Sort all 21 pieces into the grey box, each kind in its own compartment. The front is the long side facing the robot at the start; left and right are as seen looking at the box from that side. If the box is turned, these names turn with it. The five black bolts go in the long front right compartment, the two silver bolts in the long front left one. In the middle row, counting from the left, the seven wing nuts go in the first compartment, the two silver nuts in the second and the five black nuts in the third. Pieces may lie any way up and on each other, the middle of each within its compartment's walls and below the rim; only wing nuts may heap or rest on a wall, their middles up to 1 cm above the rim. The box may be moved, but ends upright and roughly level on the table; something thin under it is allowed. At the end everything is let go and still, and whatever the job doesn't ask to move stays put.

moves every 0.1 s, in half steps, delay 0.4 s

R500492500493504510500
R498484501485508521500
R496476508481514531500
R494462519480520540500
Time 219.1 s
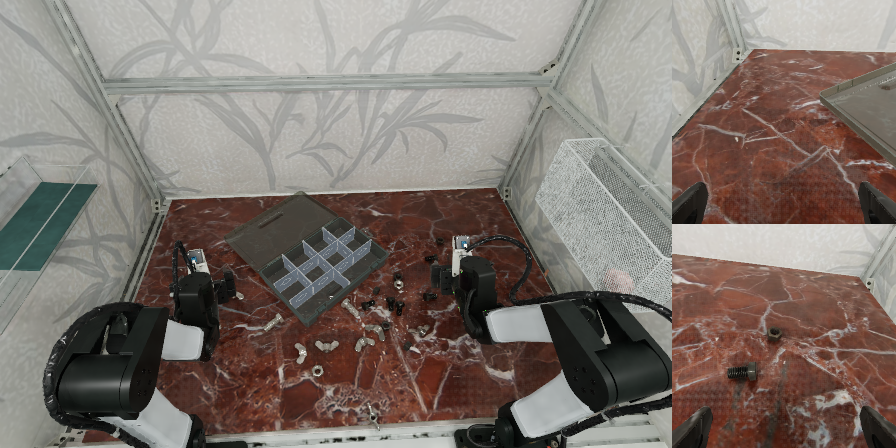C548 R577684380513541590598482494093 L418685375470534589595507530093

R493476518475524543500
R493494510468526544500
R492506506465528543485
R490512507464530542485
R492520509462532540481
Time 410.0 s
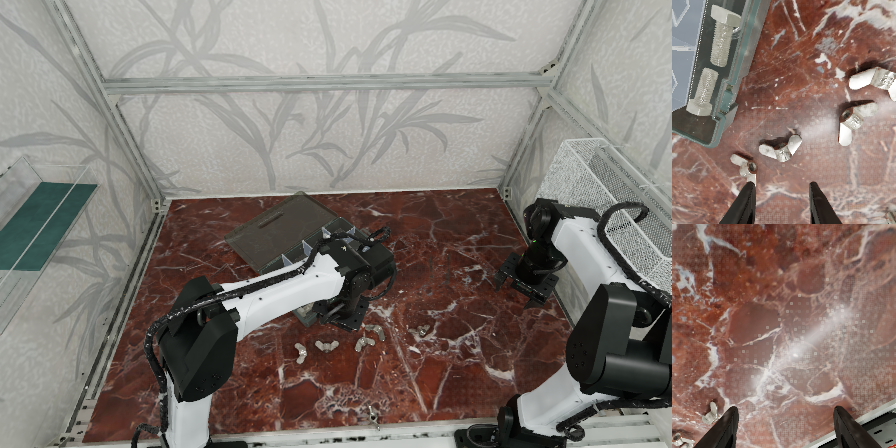C548 R599676348499600499574500432059 L502682336494599515592512462031

L526512444510472497500
L523512443510468497500
L525516432513466498500
L520516443512472499500
L520518443510470497500
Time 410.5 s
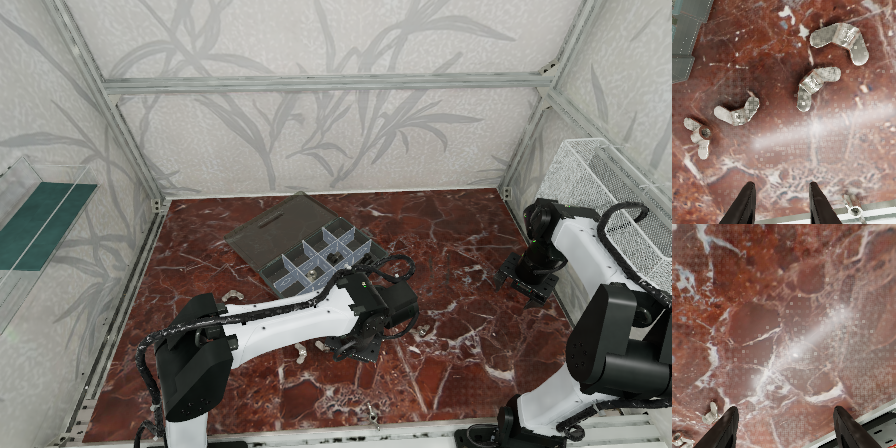C548 R599676348499600499574500432059 L508683322495598518596510473031

L520520443510468497500
L521526435512466499500
L517526445511472502500
L514532452510472503500
L511536465510470503500
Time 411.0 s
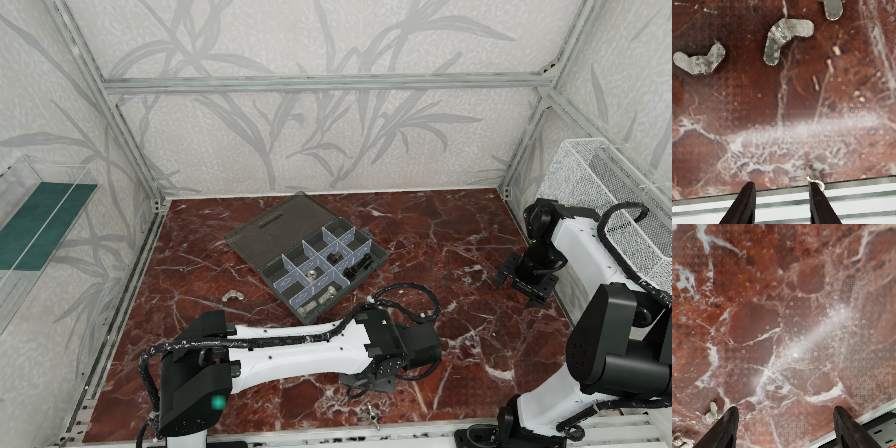C548 R599676348499600499574500432059 L514684309496598521599506487031

L512536469511472502500
L513532471511476502500
L513528473510480503500
L507526485509484506500
L506528495509486506500
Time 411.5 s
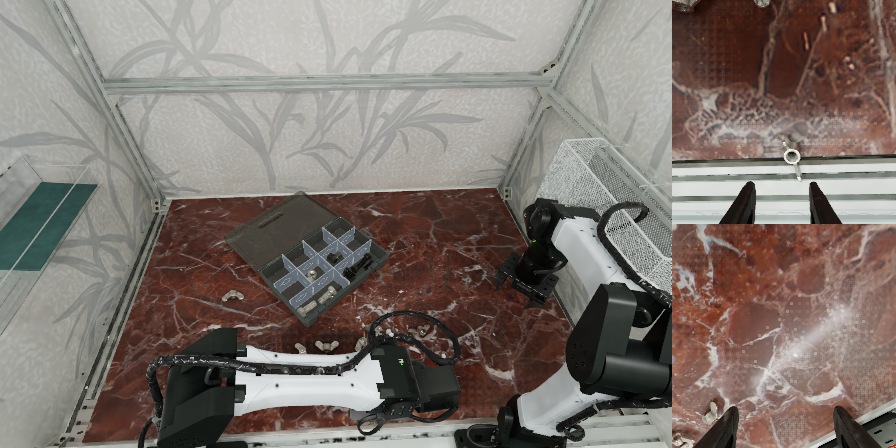C548 R599676348499600499574500432059 L518686297497597523600503502031

L507528500510486503500
L507530500510488503500
L506532498510488503500
L503538498509490506500
L499538498508492507500
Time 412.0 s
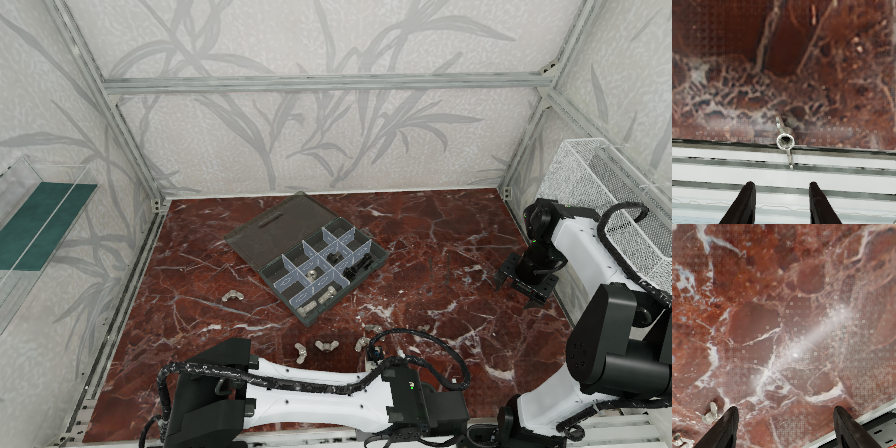C548 R599676348499600499574500432059 L519689292496597524599501511031

L496534501507494510500
L491530502507496510500
L491528502507498510500
L491528502508498511500
L490526503507498512500
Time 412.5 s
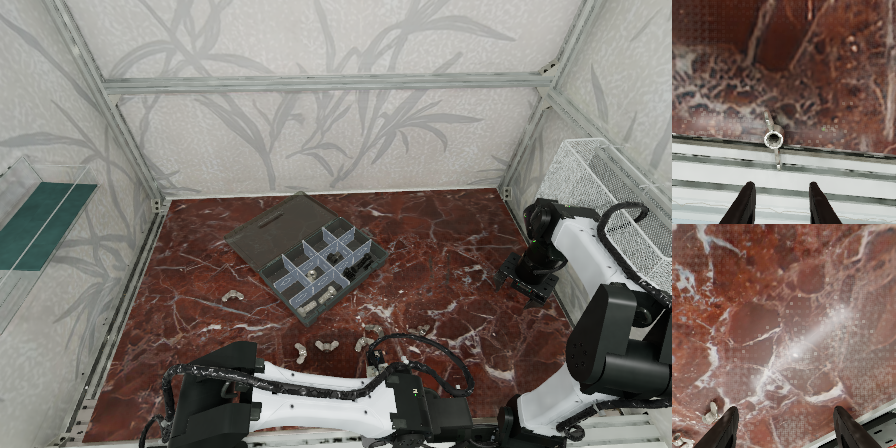C548 R599676348499600499574500432059 L521690292499597526599497517031

L490524503505500511500
L492512503503500508500
L494500502
L496498501
L496500501
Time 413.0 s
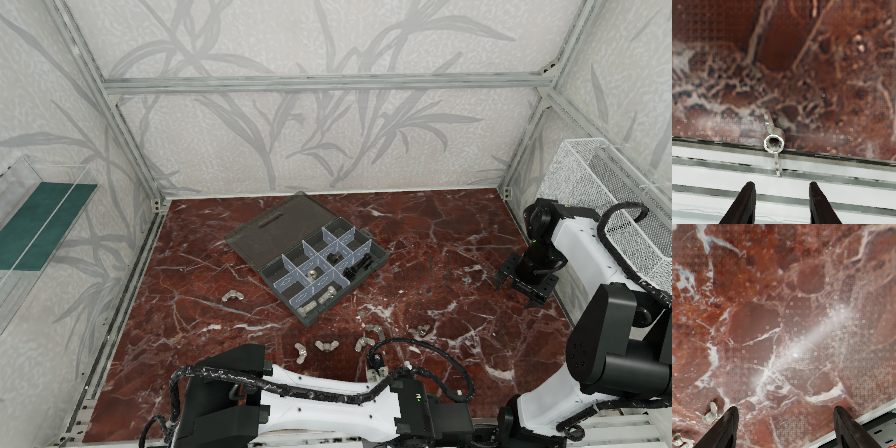C548 R599676348499600499574500432059 L521693291496596527598499518031

hold
hold
hold
L496508505
L491518512
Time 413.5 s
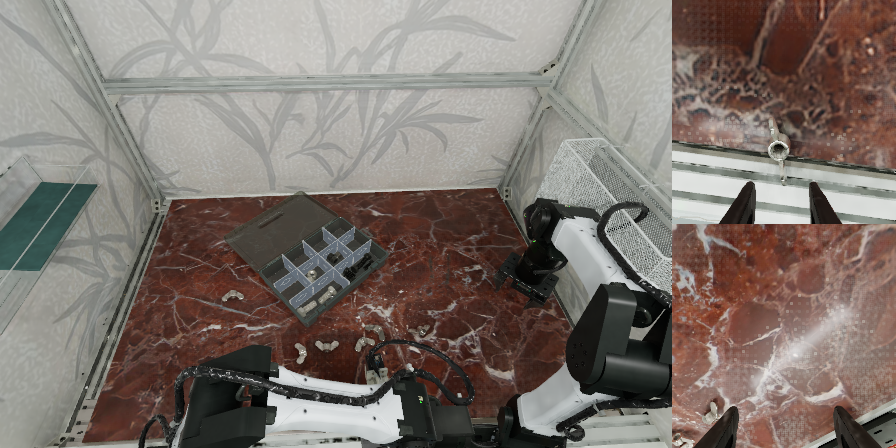C548 R599676348499600499574500432059 L520694292494596529598501518031

L491528514
L496530515
L506526515
L509518513
L508518511
L507520510
L505522511
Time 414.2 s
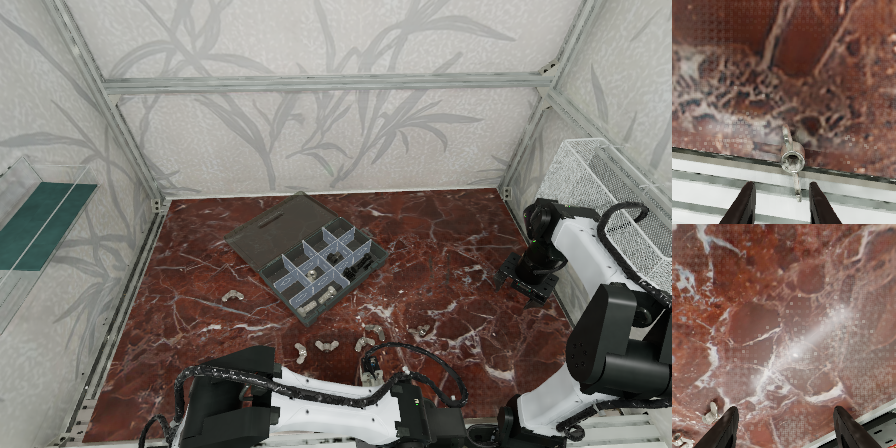C548 R599676348499600499574500432059 L518698292492595529598503518031

L504524512
L505522514
L504514512
L504510509
L506506508
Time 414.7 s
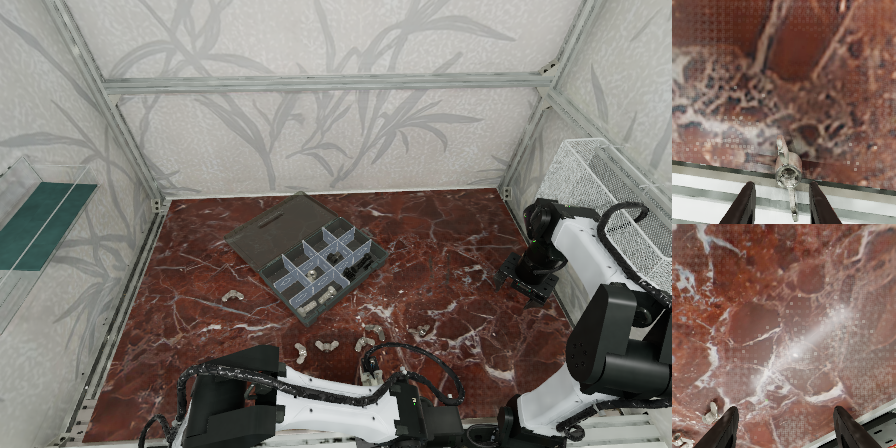C548 R599676348499600499574500432059 L518701293493596528598502518031

L505504506
L503504508
L503504508
L502504506
L502502503
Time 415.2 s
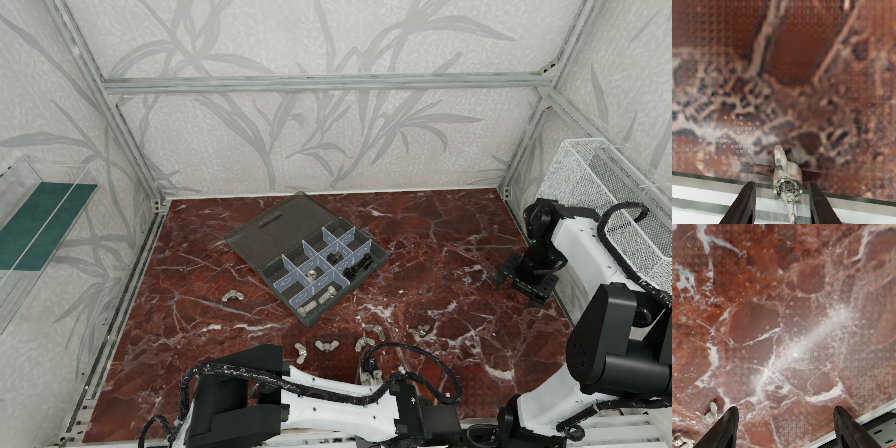C548 R599676348499600499574500432059 L518702294493596528598502518031

hold
hold
hold
hold
hold
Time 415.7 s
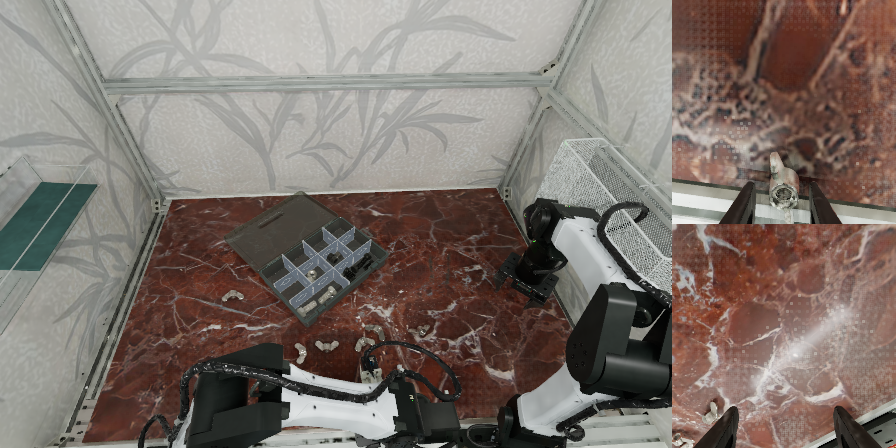C548 R599676348499600499574500432059 L519703295494596528598501518031

L500500500500500500469
L500498500500500500469
L499498498500500500484
L499496498500498500484
L501474492500500500484
L502452486
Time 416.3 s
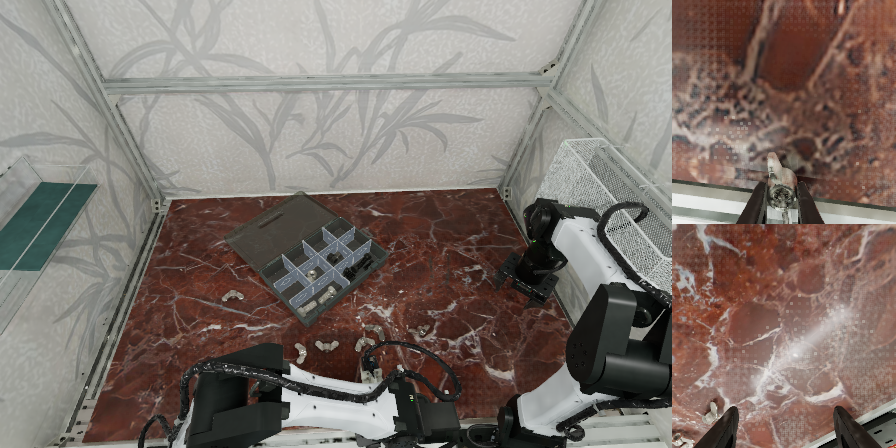C548 R599676348499600499574500432059 L519703295494596528598501517017

L503426480
L511402477500502497490
L497404492497512500490
L478412514494522502490
L458426541492528506490
L448438558490532507490
